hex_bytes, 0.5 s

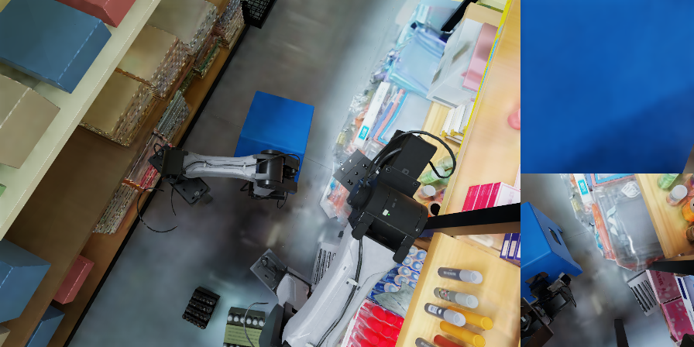R 225 576 122, 32 89 31, 70 0 -71, 92. L 11 1175 313, 13 72 68, -21 69 -69, 61. Camera 1359, 0 97 24, 100 0 0

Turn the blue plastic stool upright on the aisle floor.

80080080080080080000074FB42A0DA8B7F6828C43
